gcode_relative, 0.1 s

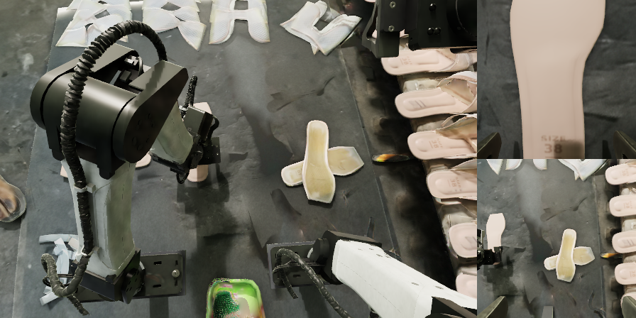R 268 -232 503, 47 -2 -88, 0 -100 2, 94. L 301 76 44, 37 0 -93, 2 -100 1, 93. Camera 46 -8 749, 30 -5 -95, -6 -100 3

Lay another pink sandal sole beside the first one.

T2 G91 G1 X2.5 Y16.9 Z4.3 A0.1 B0.0 C7.7 S93.6
